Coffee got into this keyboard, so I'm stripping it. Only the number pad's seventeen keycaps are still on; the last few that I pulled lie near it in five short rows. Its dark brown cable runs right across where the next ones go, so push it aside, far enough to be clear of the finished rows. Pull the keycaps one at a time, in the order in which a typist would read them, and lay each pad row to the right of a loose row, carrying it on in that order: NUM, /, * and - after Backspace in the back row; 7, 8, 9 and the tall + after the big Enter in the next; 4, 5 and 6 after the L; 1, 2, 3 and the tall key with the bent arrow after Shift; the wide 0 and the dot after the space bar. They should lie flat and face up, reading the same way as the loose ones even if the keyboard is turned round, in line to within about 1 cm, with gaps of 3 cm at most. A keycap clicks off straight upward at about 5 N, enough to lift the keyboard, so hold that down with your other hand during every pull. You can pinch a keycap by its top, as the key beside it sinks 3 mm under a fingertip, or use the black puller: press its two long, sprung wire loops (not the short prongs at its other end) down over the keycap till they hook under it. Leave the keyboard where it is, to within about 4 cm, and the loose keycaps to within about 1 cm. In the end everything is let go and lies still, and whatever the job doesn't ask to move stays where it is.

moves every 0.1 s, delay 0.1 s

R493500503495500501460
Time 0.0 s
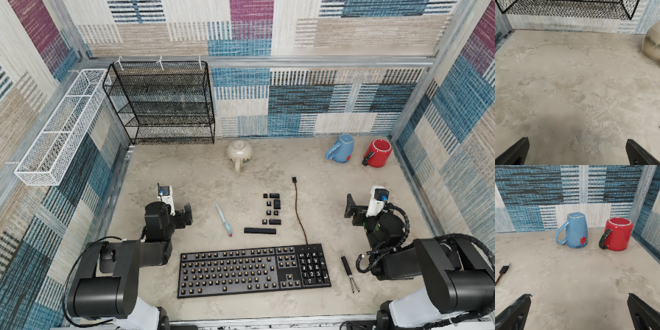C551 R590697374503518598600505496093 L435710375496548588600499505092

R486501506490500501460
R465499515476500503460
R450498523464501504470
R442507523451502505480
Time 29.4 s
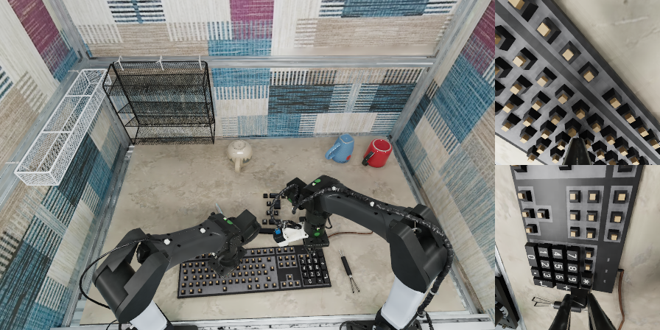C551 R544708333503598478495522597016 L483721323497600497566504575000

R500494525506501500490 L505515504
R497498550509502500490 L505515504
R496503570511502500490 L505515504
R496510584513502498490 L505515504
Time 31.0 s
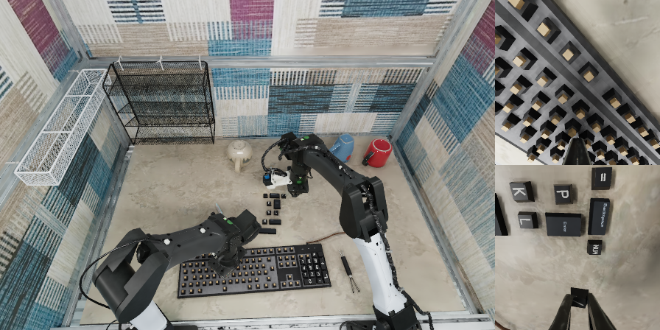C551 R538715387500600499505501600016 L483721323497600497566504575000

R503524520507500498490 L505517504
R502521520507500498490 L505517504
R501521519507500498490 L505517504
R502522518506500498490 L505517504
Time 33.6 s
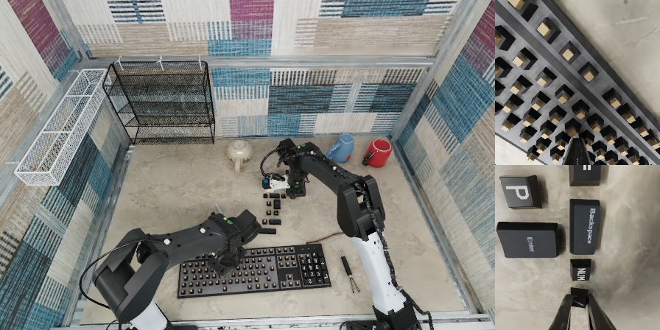C551 R538724392502600505504495600016 L483721323497600497566504575000

L505516504
R500499500500500499514 L505516504
R500498500500500500506 L505516504
R500498500500500500505 L505516504
R499499500 L505516504
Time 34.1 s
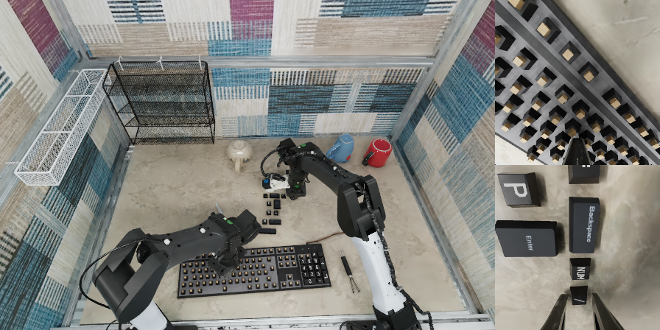C551 R538724392502600505504495600023 L483721323497600497566504575000

R498499499 L505515504
R498499500 L505515504
R498499500 L505515504
R498489499 L505515504
R498480499 L505515504
R500467492498499500500 L505515504
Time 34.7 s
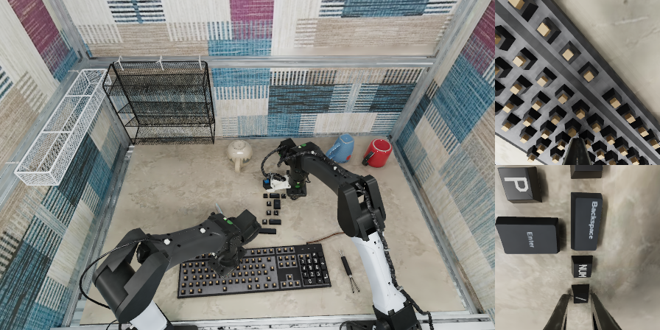C551 R539724391503600504505496600022 L483721323497600497566504575000

R501456486496499500500 L505515504
R506457462493498500505 L505515504
R510461440491497501505 L505515504
R512473422489496501500 L505515504
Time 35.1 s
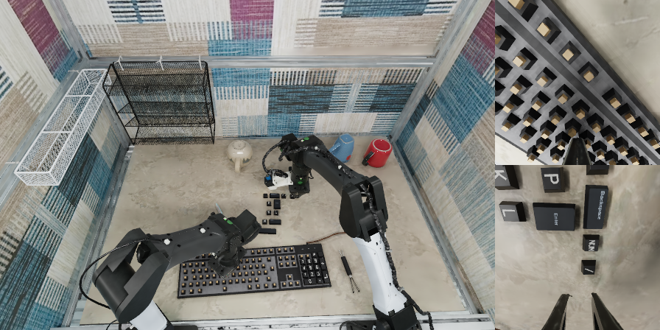C551 R540716389504600501505499600024 L483721323497600497566504575000

R507483420490495502500 L505515504
R504495423490495503500 L505515504
R503502427491495503500 L505515504
R504505429493496504500 L505515504
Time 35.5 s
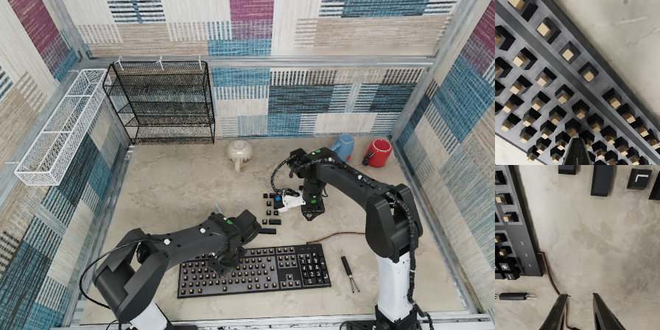C551 R547709359506599487500513599026 L483721323497600497566504575000

R504504430495496504500 L505515504
R500505446498498505500 L505515504
R497506463499499505500 L505515504
R494511484500501504500 L505515504
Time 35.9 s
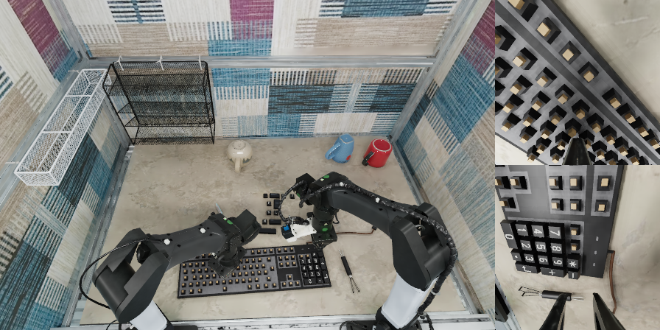C551 R551709337506598482494519598026 L483721323497600497566504575000

R493515494 L505515504
R493516498 L505515504
R493517499 L505515504
R494517498 L505515504
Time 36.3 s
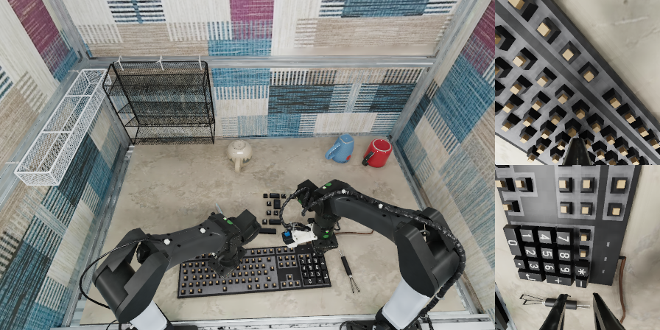C551 R551712335504598483494517598026 L483721323497600497566504575000

R494517498 L505515504
R494516498 L505515504
R495516498 L505515504
R495515497 L505515504
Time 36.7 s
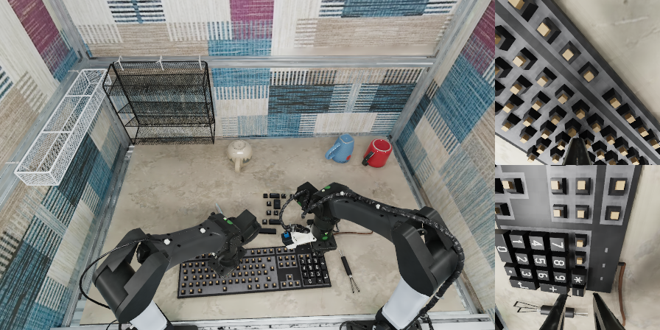C551 R550715335503599484494516599026 L483721323497600497566504575000

R496514497497500500500 L505515504
R496512496497500500500 L505515504
R496512496497500500500 L505515504
R496510496497500500500 L505515504
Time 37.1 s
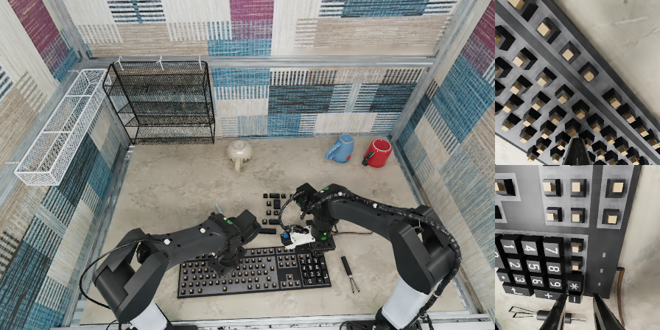C551 R550717336503599485494515599026 L483721323497600497566504575000

R497510495496500500500 L505515504
R497509495496500500500 L505515504
R497508495496500500500 L505515504
R497508495496500500500 L505515504
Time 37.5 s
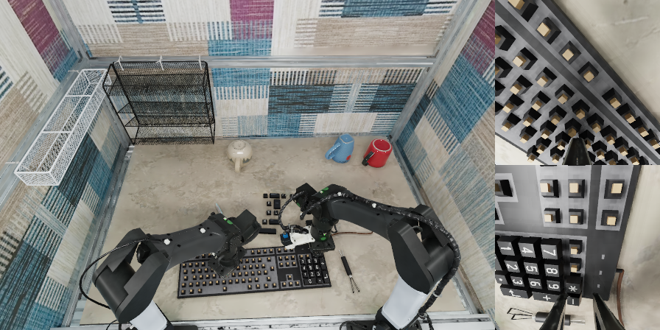C551 R550717336503599485494515599026 L483721323497600497566504575000

R497508495496500500500 L505515504
R497506495 L505515504
R498503497 L505515504
R498501498 L505515504
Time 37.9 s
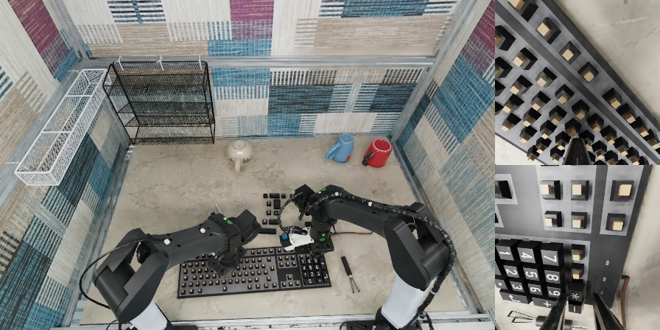C551 R550719335503598482494518598026 L483721323497600497566504575000

L505515504
L505515504
L505515504
L505516504
R501502500 L505516504
R501503500 L505516504
R501502499 L505516504
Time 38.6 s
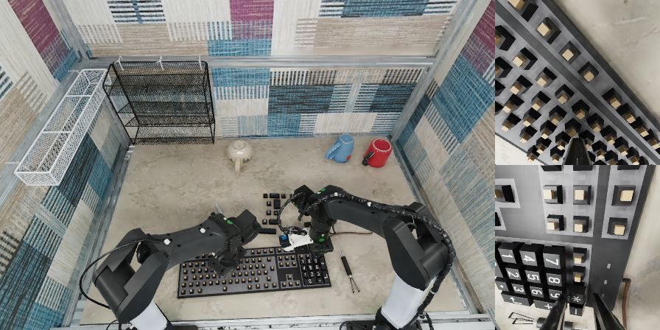C551 R549719335503598482494519598026 L483721323497600497566504575000

L505516504
L505516504
L505516504
L505516504
L505516504
L505516504
L505516504
R501500500500500500474 L505516504
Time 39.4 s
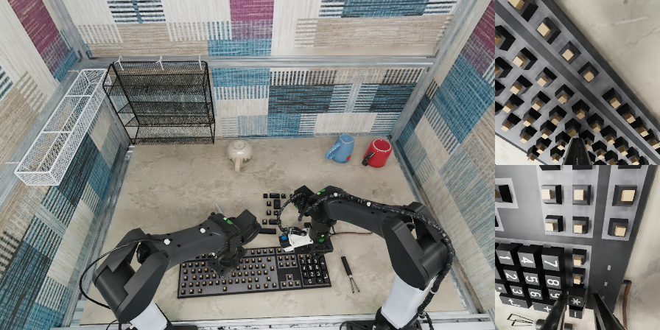C551 R549720335503598482494518598026 L483721323497600497566504575000

R501500499500500500474 L505516504
R500500502501500500486 L505516504
R500499501501500500486 L505516504
R500499501501500500486 L505516504
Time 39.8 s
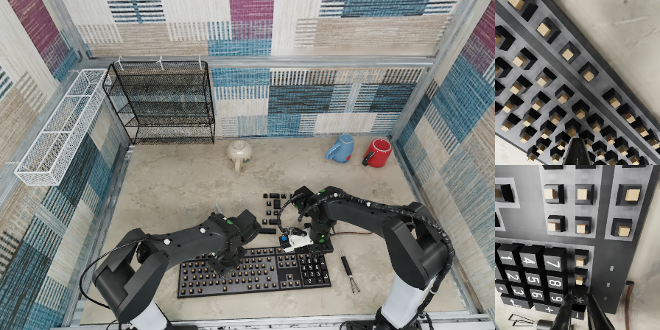C551 R549720335503598481494519598014 L483721323497600497566504575000

R500495501 L505517504
R499491501 L505517504
R499482501 L505517504
R499473501 L505517504
R499465501 L505517504
R499461501 L505517504
R500463501 L505517504
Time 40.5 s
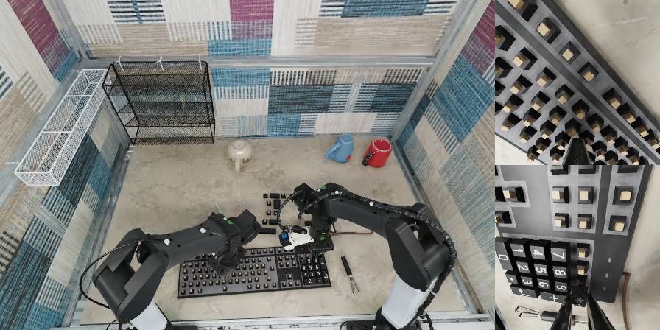C551 R549717335503598480495520598014 L483721323497600497566504575000

R501469500 L505517504
R501477507 L505517504
R500483516502501500490 L505517504
R499487541505502500490 L505517504
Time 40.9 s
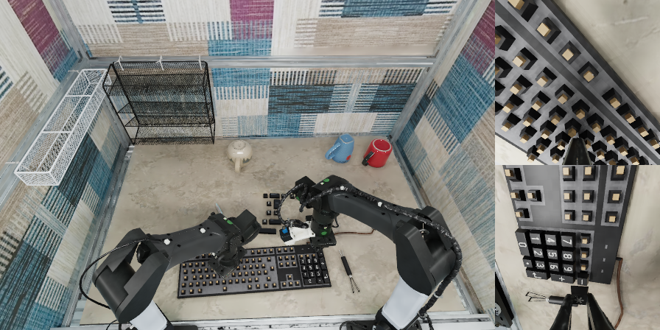C551 R548708335503598481494519598014 L483721323497600497566504575000

R499493560506503499490 L505516504
R501499575507503499490 L505516504
R502501578508502499490 L505516504
R502503577508501499490 L505516504
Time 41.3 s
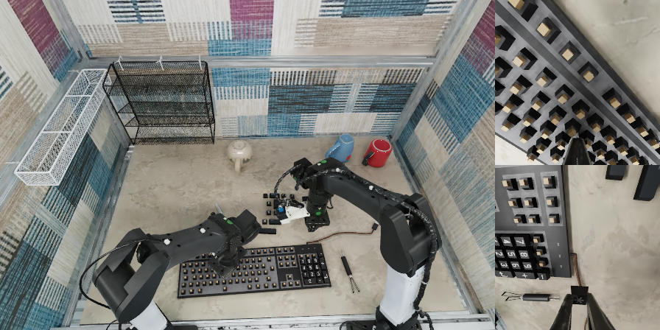C551 R547707353502599486500514599014 L483721323497600497566504575000

R502504576508501499490 L505516504
R503509576508501499490 L505516504
R504512575508502499490 L505516504
R505516558506501498490 L505516504
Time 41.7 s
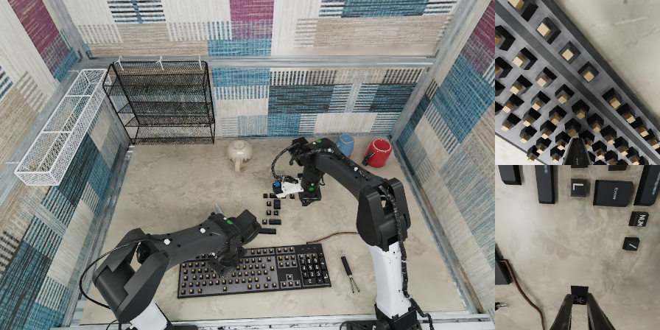C551 R545710378501600495504505600014 L483721323497600497566504575000

R505518542504500498490 L505516504
R506515520 L505515504
R505512512 L505515504
R504509508 L505515504
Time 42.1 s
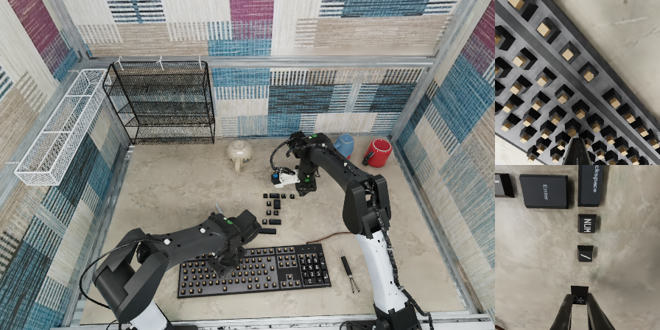C551 R545717390502600497506503600014 L483721323497600497566504575000

R504511508503499500490 L505515504
R503513507 L505515504
R502512508503499500490 L505515504
R501508510504499500490 L505515504
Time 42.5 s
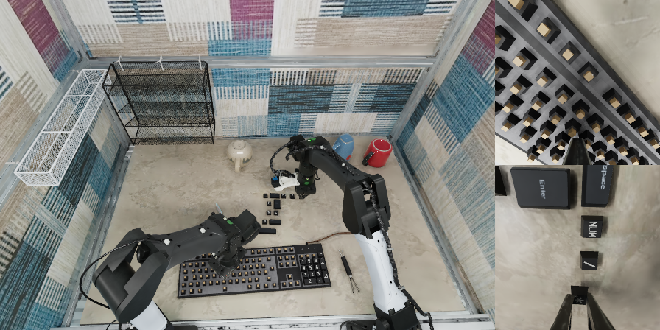C551 R546721389502600496505504600014 L483721323497600497566504575000

R500507509504499500490 L505515504
R501507508503499500490 L505515504
R501506508 L505515504
R502504508 L505515504
